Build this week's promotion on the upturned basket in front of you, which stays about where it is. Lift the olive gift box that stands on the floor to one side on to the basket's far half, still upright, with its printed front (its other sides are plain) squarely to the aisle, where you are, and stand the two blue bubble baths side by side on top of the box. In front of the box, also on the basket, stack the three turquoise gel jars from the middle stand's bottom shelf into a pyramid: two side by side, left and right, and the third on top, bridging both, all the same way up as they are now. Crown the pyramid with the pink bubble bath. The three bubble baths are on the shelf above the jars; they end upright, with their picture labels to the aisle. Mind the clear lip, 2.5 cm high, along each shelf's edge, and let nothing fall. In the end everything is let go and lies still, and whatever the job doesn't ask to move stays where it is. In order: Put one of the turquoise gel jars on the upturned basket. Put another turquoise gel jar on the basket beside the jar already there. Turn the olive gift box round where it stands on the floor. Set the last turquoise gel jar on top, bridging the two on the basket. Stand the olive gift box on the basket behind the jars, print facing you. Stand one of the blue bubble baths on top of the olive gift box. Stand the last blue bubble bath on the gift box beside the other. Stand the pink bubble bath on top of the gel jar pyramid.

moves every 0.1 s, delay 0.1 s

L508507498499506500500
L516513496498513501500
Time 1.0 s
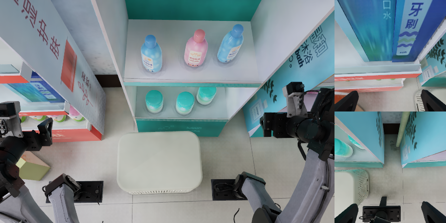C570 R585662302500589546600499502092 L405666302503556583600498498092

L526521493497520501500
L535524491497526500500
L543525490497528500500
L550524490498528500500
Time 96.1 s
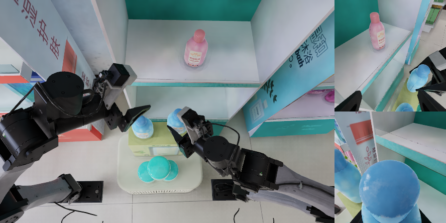C570 R507656298439536570575497566054 L486628308575543550555501416082

R485513494502494504490 L534481533505489493500
R488505495502494504490 L532482536505491493500
R490498495502495504490 L525483532505492493500
R491499495502495503490 L520485529505494493500
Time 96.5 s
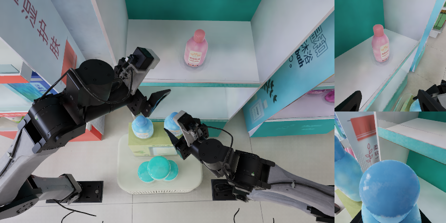C570 R505660298438535570574497567054 L498626317573540556560501420082

R492501495501495502490 L515486528505495493500
R492502495501495502490 L517488534505495493500
R493502495501495502490 L521492540506495492500
R495502496500496501490 L518495537505496493500
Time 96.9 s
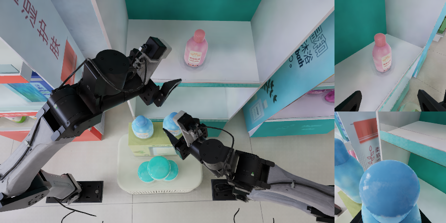C570 R504660297436533569573498569054 L504626324573537558562501421082

R497501497 L517502531505497493500
R498499499 L515504524506498493500
L513507522506499493500
L510505518505499494500
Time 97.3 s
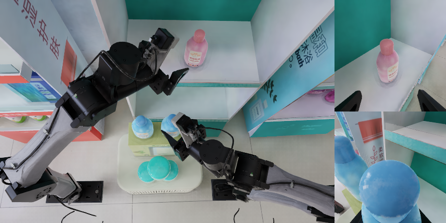C570 R503660296433533567570499571054 L508630332572534561564501423082

L506501513505499493500
L505499509505500493500
L503502506504500494500
L500496503505500493500
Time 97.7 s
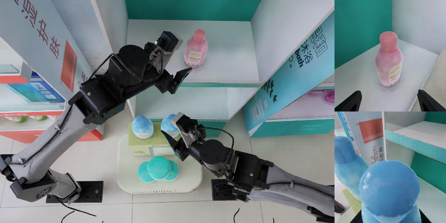C570 R503660296433533567570499571054 L511636336572533561564501424082

L498490501506500492500
L497487500506500492500
L496484499506501492500
L496483498506501492500
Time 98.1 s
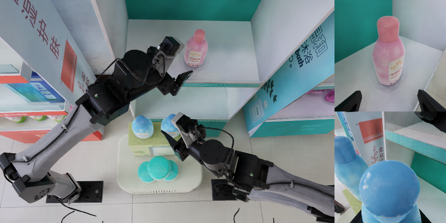C570 R503660296433533567570499571054 L512640337572532561564501424082

L496483498505501493500
L496482498505500494500
L496482498504500494500
L495483498504500495500
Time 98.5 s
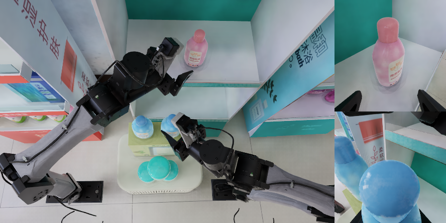C570 R503660296433533567570499571054 L512640337573529562564501423082

L495484498504500495500
L495486498503500496500
L497490499502500497500
L499496501
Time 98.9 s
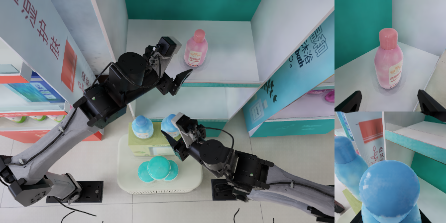C570 R503660296433533567570499571054 L512636337574525563564502423082

L500502502
L500504502
L500504501
L501504500
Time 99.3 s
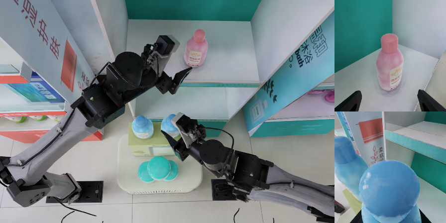C570 R503660296433533567570499571054 L511635337574523563564502423082

L501504500
L501504500
L501503500
L501503500
L501503500
L501503500
R500504500 L512505510
R500507500 L524508519
R500507500 L523507519
R500511500 L528508522
R500513500 L528504523
R501517500500500498490 L527497522
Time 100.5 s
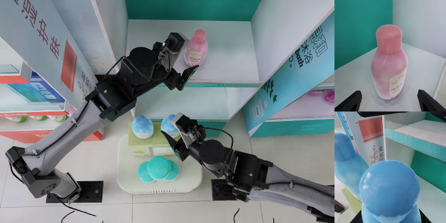C570 R503662296433534567570498571054 L518640342574526562564501423082

R502518499499500497490 L524500519
R502517499499500496539 L515500512
R501517499499500496539 L509496507
R501517499499500496528 L505494504
